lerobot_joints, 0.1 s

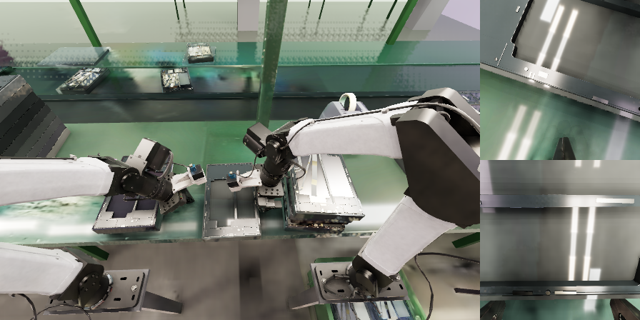R joints 39 99 60 -45 -7 -52, 230 -95 27, 0 15 -99, 100 3 0, 94. L joints -28 82 33 -17 22 38, 220 121 24, 16 -51 -84, -95 -33 2, 0. Camera -71 -17 557, 64 -3 -77, -3 -100 1
{"right_j1.pos": 39.0, "right_j2.pos": 99.3, "right_j3.pos": 59.7, "right_j4.pos": -44.8, "right_j5.pos": -6.9, "right_j6.pos": -52.1, "right_grip.pos": 100, "left_j1.pos": -27.8, "left_j2.pos": 81.7, "left_j3.pos": 32.8, "left_j4.pos": -17.0, "left_j5.pos": 22.3, "left_j6.pos": 37.8, "left_grip.pos": 0}

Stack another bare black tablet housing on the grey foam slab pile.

{"right_j1.pos": 39.2, "right_j2.pos": 99.5, "right_j3.pos": 59.1, "right_j4.pos": -39.9, "right_j5.pos": -11.7, "right_j6.pos": -51.9, "right_grip.pos": 100, "left_j1.pos": -29.3, "left_j2.pos": 82.1, "left_j3.pos": 31.5, "left_j4.pos": -12.8, "left_j5.pos": 18.6, "left_j6.pos": 33.2, "left_grip.pos": 0}
